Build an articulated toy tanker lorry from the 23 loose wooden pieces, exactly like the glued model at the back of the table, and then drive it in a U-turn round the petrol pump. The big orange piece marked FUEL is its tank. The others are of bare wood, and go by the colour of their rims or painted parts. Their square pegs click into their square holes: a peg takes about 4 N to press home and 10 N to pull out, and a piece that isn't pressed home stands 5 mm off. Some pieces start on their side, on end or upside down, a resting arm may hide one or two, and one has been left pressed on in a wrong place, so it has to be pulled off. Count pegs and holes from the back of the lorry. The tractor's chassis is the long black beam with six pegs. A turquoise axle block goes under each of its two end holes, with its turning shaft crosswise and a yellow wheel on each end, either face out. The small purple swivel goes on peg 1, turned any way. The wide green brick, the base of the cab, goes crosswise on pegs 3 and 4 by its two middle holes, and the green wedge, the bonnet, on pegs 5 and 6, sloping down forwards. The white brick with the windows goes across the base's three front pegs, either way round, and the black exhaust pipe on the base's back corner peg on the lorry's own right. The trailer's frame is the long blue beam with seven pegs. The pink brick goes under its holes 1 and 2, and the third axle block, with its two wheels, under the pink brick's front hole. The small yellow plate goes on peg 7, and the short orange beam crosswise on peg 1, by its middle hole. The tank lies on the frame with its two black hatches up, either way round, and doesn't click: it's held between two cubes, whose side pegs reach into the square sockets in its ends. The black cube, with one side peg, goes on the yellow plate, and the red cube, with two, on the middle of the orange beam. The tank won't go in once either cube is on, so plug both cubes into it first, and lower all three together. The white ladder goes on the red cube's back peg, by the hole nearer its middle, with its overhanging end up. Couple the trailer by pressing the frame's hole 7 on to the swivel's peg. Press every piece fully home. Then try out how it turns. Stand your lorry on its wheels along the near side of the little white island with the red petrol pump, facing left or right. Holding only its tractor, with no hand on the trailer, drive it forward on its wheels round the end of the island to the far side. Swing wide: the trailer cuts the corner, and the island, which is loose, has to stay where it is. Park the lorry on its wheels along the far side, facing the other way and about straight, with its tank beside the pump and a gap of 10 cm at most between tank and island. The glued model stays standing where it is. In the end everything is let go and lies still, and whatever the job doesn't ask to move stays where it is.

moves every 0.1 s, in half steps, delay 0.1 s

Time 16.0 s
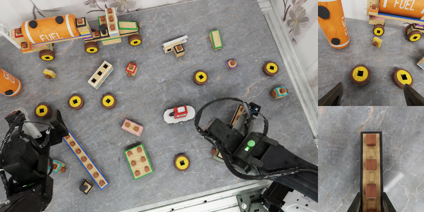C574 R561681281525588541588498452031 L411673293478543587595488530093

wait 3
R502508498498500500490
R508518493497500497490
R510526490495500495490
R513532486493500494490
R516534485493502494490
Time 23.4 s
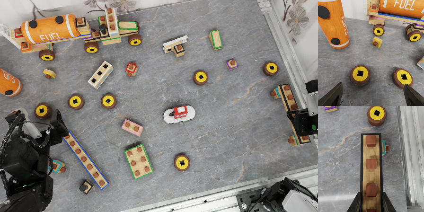C574 R606673294493586550599500515031 L411673293478543587595488530093

R494524511507492504490
R494518511507494504490
R494512511507494504490
R492508509507496506490
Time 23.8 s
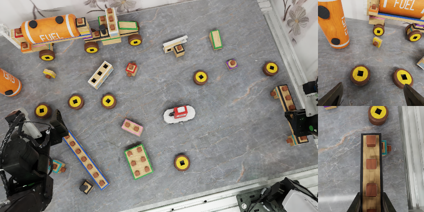C574 R606675295492586551599499517031 L411673293478543587595488530093

R492508509505496505490
R490510506505496505490
R490510506505496507490
R493508505503496505490
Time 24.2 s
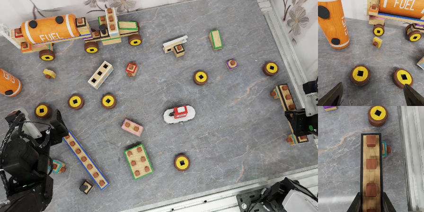C574 R606675295492585552599499517031 L411673293478543587595488530093

R495504505
R499500504
hold
hold
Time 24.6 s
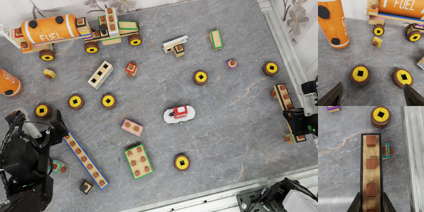C574 R605676296490584553598500518031 L411673293478543587595488530093

hold
hold
R508504500
R515506499502500500490
R516506501
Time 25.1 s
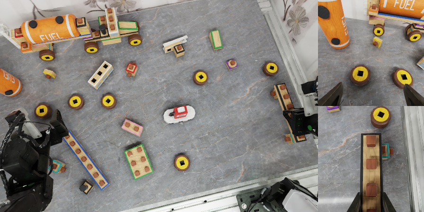C574 R606676296490584553598501518031 L411673293478543587595488530093

R516502503505500497490
R513502505
R513502505
R513502505504500499490
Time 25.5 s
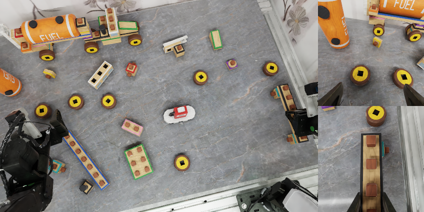C574 R609677296490584554598500518031 L411673293478543587595488530093

R513502505
R509498506
R503498505
R499498504
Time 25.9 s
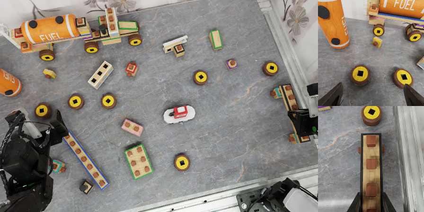C574 R611678296491583555599500517031 L411673293478543587595488530093

R499496504
hold
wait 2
R500504502503498497490
R500510502
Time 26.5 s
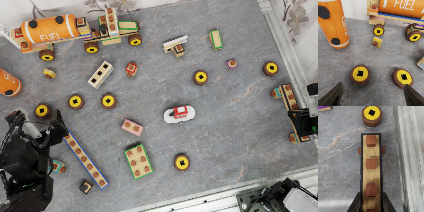C574 R611678296491583555598499517031 L411673293478543587595488530093

R500510502
R502506500
R503502503
hold
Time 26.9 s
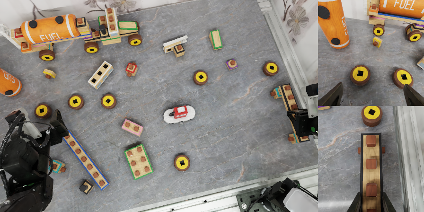C574 R611679297491582556598498518031 L411673293478543587595488530093

hold
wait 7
R500502498
hold
R498502498498498500490
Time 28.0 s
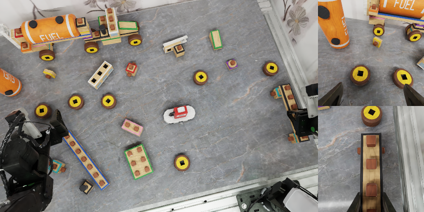C574 R611679297491582556598498518031 L411673293478543587595488530093

R500502500
R500504500
hold
R502502500498500500490
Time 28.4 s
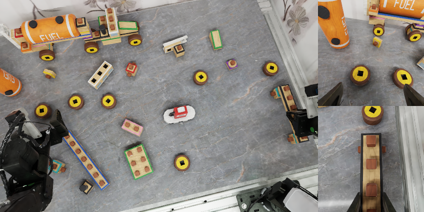C574 R611680296491583555598498519031 L411673293478543587595488530093

R500504500
R500506500496500501490
R500508500
R500504500
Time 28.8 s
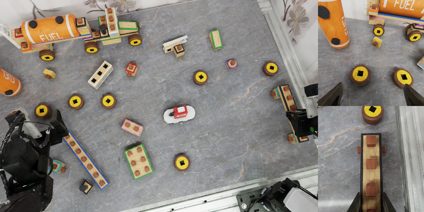C574 R611681296491583555598499519031 L411673293478543587595488530093

hold
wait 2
R497514487491502502490
R493530474485502503490
R492544463479502504490
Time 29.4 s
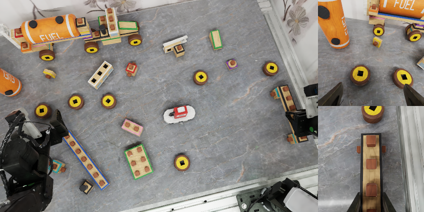C574 R611681297490583555598499519031 L411673293478543587595488530093

R488556452474504505490
R486562444470504506490
R482564439468504505490
R481564437468504505490
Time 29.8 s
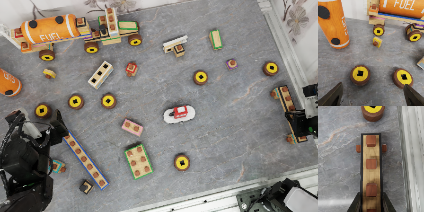C574 R611682297490583554598499519031 L411673293478543587595488530093

R482562439470504506490
R485544454477504503490
R491530467483502503490
R491522476487502501490
R494516482491502502490
R494518482491502502490
R494518482491502502490
R494518480489502502490
R494518480489502502490
R494518480489502502490
R494518480489502502490
R494518480489502502490
R494518480489502502490
R494518482491502502490
R494518482491502502490
R494518482491502502490
R494516482491502502490
R493516484491502502490
R495516485491502502490
R495516485491502502490
R495516485491502502490
R495516485491502502490
R495516485491502502490
R495516485491502502490
R495516485491502502490
R495516485491502502490
R496506489494500501490
R497498493496500501490
R499490496498500500490
R500482500
R500482500
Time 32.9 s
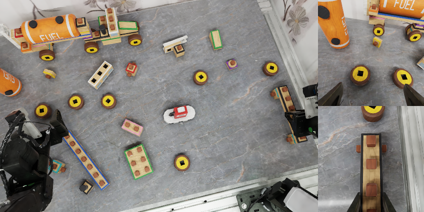C574 R611682296490583554598499519031 L411673293478543587595488530093

R500482500
R500484502
R500484502
R499484504
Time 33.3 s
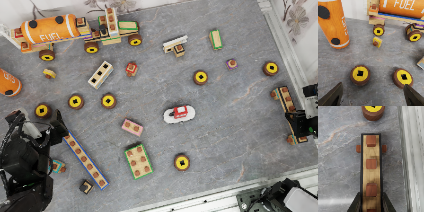C574 R611682296490584553598499519031 L411673293478543587595488530093

R499484504
R501486504
R503488507
R502488509506500499490
